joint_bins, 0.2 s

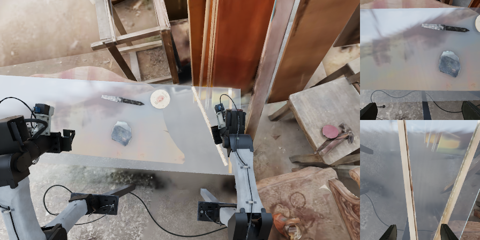R joints 3 90 66 -47 -5 -16, 348 -245 105, 33 11 -94, 35 -94 1, 49. L joints 13 76 97 -84 7 12, 270 321 298, 47 -1 -88, -1 -100 1, 92. Camera 188 -87 1048, 19 1 -98, 6 -100 0

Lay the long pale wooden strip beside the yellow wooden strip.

135 149 133 142 129 129 132 128 128 128 128 128 128 255
